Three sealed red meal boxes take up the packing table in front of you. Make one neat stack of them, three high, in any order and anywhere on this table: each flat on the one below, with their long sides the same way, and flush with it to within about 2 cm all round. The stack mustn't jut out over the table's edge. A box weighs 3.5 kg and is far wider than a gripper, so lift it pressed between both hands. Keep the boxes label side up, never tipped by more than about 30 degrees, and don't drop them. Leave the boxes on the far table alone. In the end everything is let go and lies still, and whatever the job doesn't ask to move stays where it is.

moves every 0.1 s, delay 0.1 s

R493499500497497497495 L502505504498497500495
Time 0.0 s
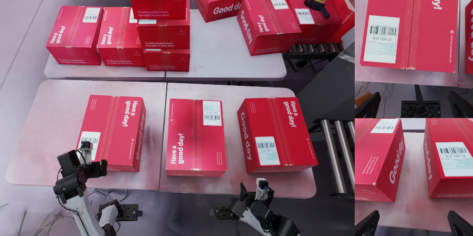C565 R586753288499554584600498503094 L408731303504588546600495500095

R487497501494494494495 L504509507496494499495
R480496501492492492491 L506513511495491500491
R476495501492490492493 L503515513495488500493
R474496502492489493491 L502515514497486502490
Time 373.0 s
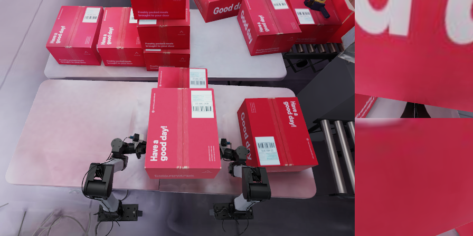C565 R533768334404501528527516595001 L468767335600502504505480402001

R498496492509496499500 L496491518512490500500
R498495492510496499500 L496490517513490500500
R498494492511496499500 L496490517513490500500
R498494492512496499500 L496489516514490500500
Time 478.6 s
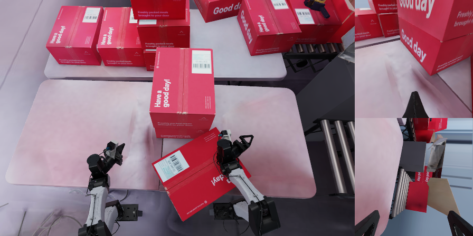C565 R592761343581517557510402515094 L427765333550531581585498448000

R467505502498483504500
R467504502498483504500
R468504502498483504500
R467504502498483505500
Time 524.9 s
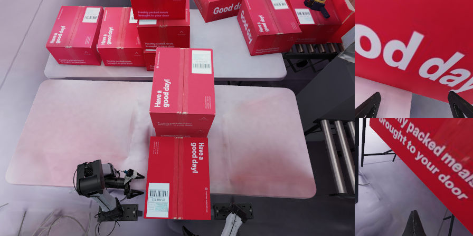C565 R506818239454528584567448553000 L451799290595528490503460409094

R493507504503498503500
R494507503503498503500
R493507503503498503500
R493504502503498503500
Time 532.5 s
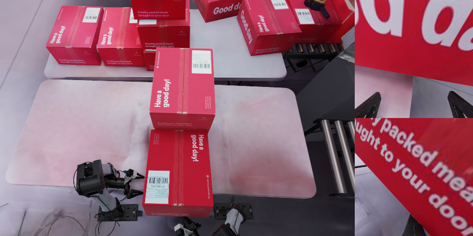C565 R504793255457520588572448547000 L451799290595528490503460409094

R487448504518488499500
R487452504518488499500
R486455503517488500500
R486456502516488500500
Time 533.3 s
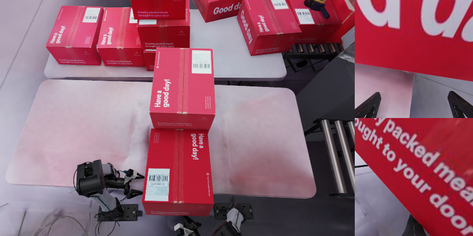C565 R504791256457519588570446546000 L451799290595528490503460409094

R486458501515489501500
R486458502515489501500
R486455501515489501500
R485452501515488501500
R485449501515488501500
R485446500515488501500
R485445500515488502500
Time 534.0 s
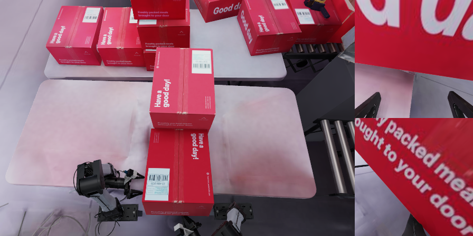C565 R504790256457519588570445546000 L451799290595528490503460409094

R485446500516488501500
R485445500516488501500
R484443499516488501500
R484442499516488502500
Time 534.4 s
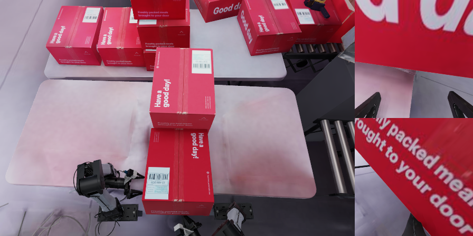C565 R504788256456519588569445546000 L451799290595528490503460409094

R484442499515488502500
R484442499514488503500
R485441499515488502500
R485443499515488502500
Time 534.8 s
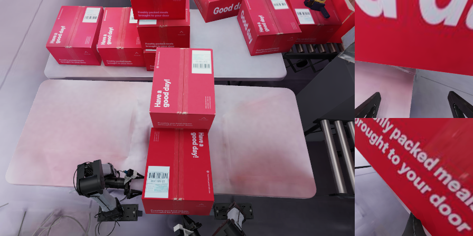C565 R504785256456518588569444546000 L451799290595528490503460409094

R486445500515488502500
R486446500516488501500
R486447500516488501500
R486447500516488501500
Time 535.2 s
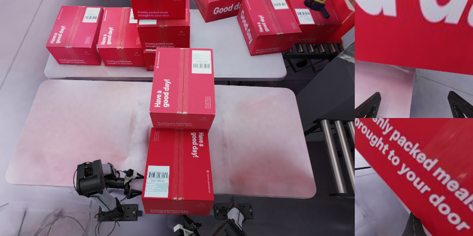C565 R503784256456518588570446546000 L451799290595528490503460409094

R486448500516487500500
R486448500516487500500
R486448500516487500500
R487449501516488501500
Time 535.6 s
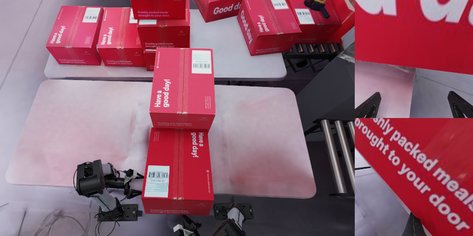C565 R503784255456518588570445546000 L451799290595528490503460409094

R486449501515488502500
R486450500515488502500
R487450501516488501500 L506500499500501499500
R487450500516488501500 L512500498499503498500
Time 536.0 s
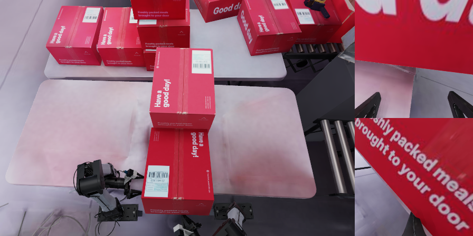C565 R503784255456518588570445546000 L451799290595528490503459409094

R487450501516488501500 L518498495499505497500
R487450501516487500500 L521496494500505496500
R487450501517487499500 L520494492500503495500
R487450501517488499500 L518493491500503494500
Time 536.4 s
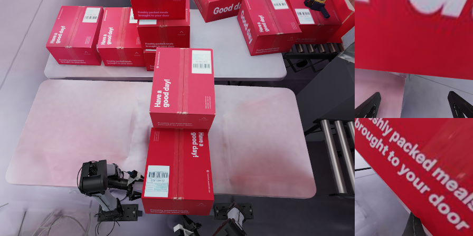C565 R503784255456518588570446546000 L456800286595527481495454411094

R487450501516488501500 L516492490501503494500
R487450501516488501500 L514492489501503494500
R486450501516488501500 L512492488501502495500
R487450501516488501500 L510491489502502495500
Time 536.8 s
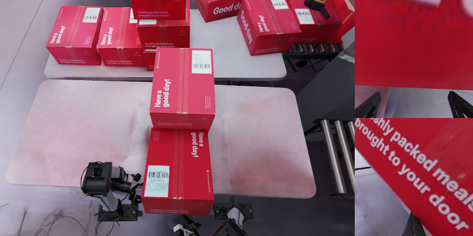C565 R503784255456518588570445546000 L460799280594523474488450414094

R487450501516488501500 L508491491503501496500
R486450501516488501500 L506491492503501496500
R487450501516488501500 L505491492503501496500
R487450501516488501500 L505491493502501496500
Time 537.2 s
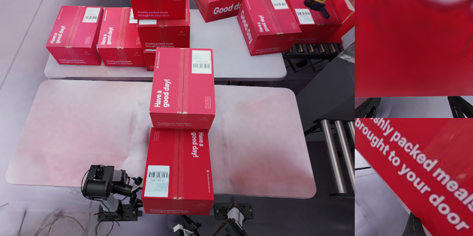C565 R503784255456518588570445546000 L462797275593521470485448416094

R487450501516488501500 L505489495501500495500
R487450501516488501500 L504487497501499495500
R487450501516488501500 L504486501500498495500
R487450501516488501500 L504485502500497495500
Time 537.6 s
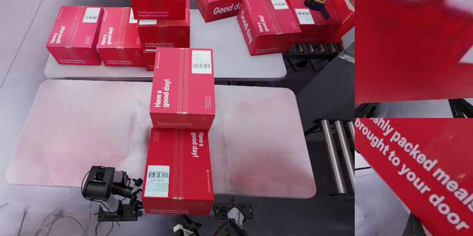C565 R503784255456518588570446546000 L462796273593519468483447417094

R487450501516488501500 L504485503500497495500
R487450501516488501500 L503485504499496496500
R487450501516488500500 L504484504496495495500
R486450501516488500500 L504482504493494495500
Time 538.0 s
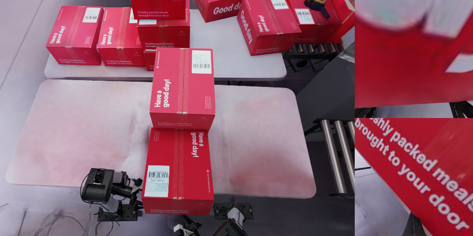C565 R503784255456518588570446546000 L463794273593519469482449416094

R486451501516488501500 L504480505489493494500
R486451501516488501500 L505478506487491493500
R486452501516488501500 L505478506487492493500
R486452501515488502500 L505479506488492492500
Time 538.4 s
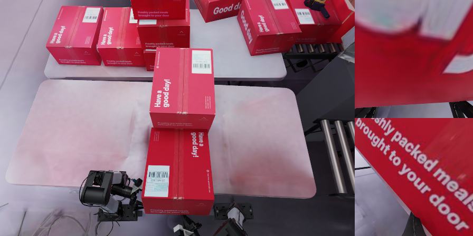C565 R503783255456518588569444546000 L463794273593519469483449416094

R486454501514489502500 L505480507488492492500
R486454501514489502500 L505480507489492492500
R486454501514489503500 L505480507490492492500
R486454501514489503500 L505480507490492492500
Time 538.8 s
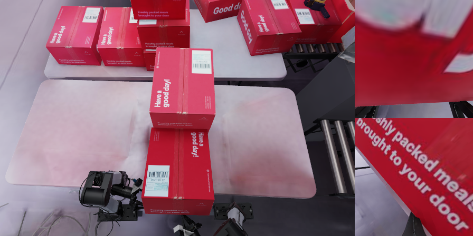C565 R504783255456517588569444546000 L462794273593519469483447417094

R486454501514489502500 L505480508490492492500
R486455501514488501500 L505480508491492492500
R486456501515488500500 L505481508492492492500
R486456501514489501500 L505481508492492492500
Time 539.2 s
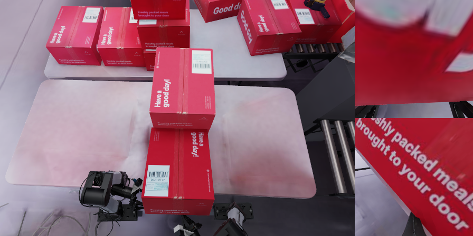C565 R504782255455517588569444546000 L462793273593519469484446418094

R486456501514489502500 L505481509492492492500
R486456501514489503500 L505481509492492492500
R486459501513490503500 L505479510491491491500
R487462501512490502500 L506476512489490491500
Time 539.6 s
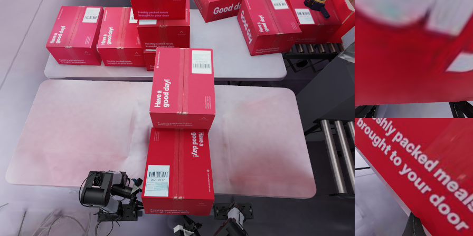C565 R503782255455517588569444546000 L462793272593519469484445418094

R488465500512491501500 L506474514488489490500
R489468500511492501500 L506472515487487489500
R490471500510492501500 L507470517485486488500
R490474499509493501500 L507468518484485488500
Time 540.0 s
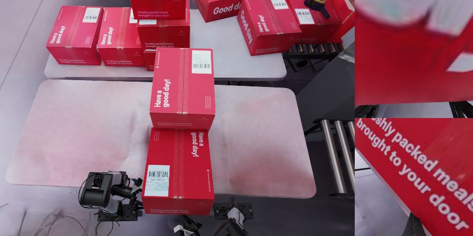C565 R504782255455517588569445546000 L462793272593519469484445418094

R491477499508494501500 L507467520483485487500
R491480499507494501500 L507466521483484485500
R492483499506495501500 L507464522482484484500
R492486498506496501500 L508462524483483483500
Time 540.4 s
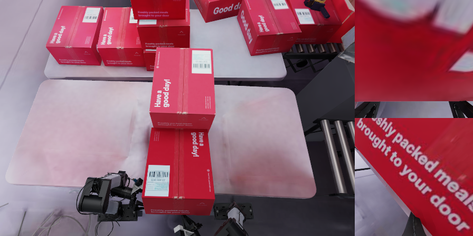C565 R504782255455517588569444546000 L462793272593521470487442420094

R493489498505496501500 L508460525484483482500
R494492498504497501500 L508459527483482481500
R494494498503497501500 L508457528483482479500
R495497497502498501500 L508455530483481478500
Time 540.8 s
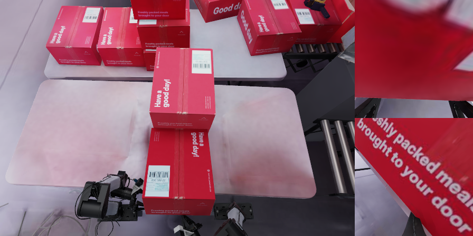C565 R504782255455516588569444546000 L462794271592523470490439421094

R496499498 L509454531485482478500
R496501497 L509454532486482477500
R497502497501499501500 L509453532487482476500
R497504497 L509452532488481475500
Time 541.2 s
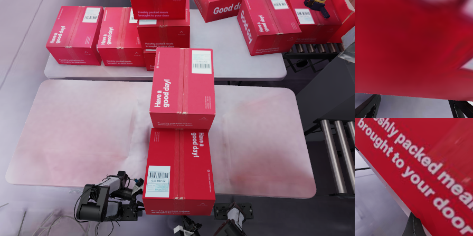C565 R503783255455516588568443545000 L462795271592526470492436423094

R497505498500500501500 L509450533488481474500
R498505498 L509449533489482474500
R498504498 L510449533489482474500
R497502498 L510449533490482473500
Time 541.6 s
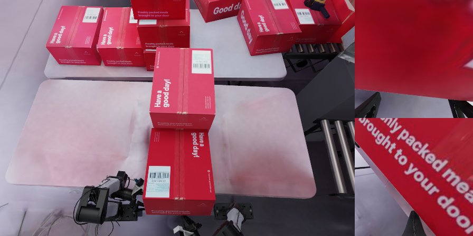C565 R504784255455515588568441544000 L462795270592527470494435424094

R497501498498500502500 L510449533490482473500
R498501498 L510449533490482473500
R498500498 L510449533490482473500
R498500498 L510448533491483473500
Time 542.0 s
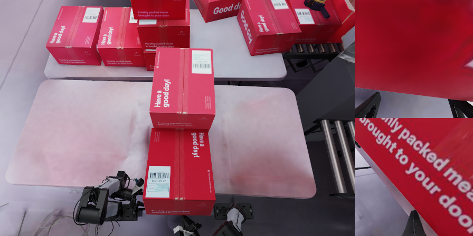C565 R503785255455515588568442545000 L462795270592527471495435424094

R498500498 L510448533491483472500
R498500498 L510448533491483472500
R498500498 L510447533491483472500
R498500498 L510447533492484472500
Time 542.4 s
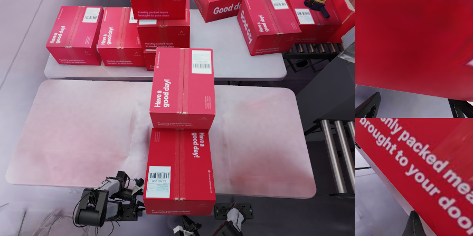C565 R503785255455515588568442545000 L462796270592528471497434425094

R498499498 L510446533492484471500
R498500498 L510446533493484471500
R498499498 L510446532493485471500
R498499498 L510446532493485471500
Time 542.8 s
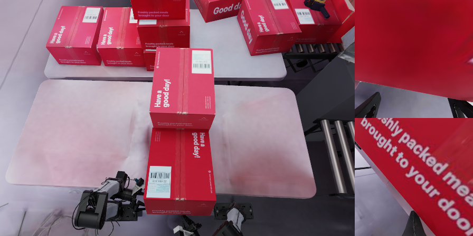C565 R503785255455515588568442545000 L462796271592528473498433426094

R498499499 L510445531494485470500
R498499499 L510445531494486470500
R498499498 L510445531495486470500
R498499498 L510444531495487470500
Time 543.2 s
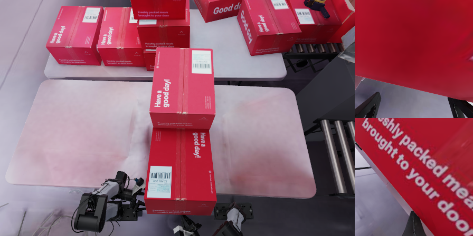C565 R503785255455515588568443545000 L462796271592529474501433426094

R498499498 L510444530495487469500
R498499498 L510443530496488469500
R498499498 L510443530496489469500
R498499498 L510442531497489469500
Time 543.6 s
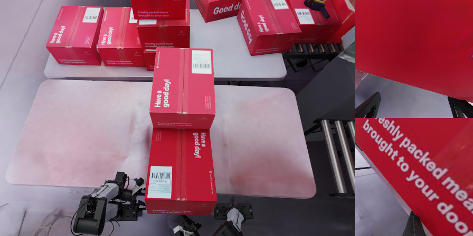C565 R503785255455515588568443545000 L462797271592530476503431427094

R498499499 L510442531498490469500
R498499499 L510442531498490468500
R499499499 L510442531499490468500
R499499498 L510441531499490468500
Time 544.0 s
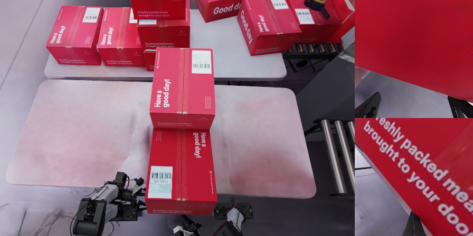C565 R503785255455516588569443545000 L462797271593530477504430429094

R499498499 L509441531500491468500
R499498499 L509441531500491468500
R499498499 L509440531501491468500
R499498499 L509440531501491468500
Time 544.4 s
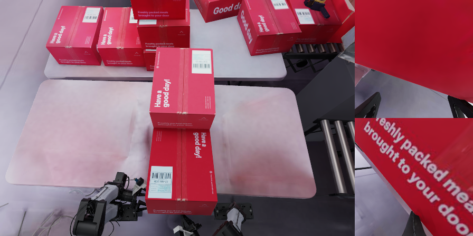C565 R503785255455516588569443545000 L462797271593530477505429430094

R499498499 L509440531501491468500
R499498499 L509440530501492468500
R499498499 L509440530501492468500
R499498499 L509440530502492468500
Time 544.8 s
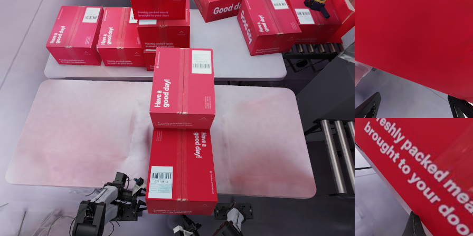C565 R503785255455516588569443545000 L462797271593530478506429430094

R499498499 L509440530502493468500
R499498500 L509440530502493467500
L509440530502494467500
L509440530503494467500
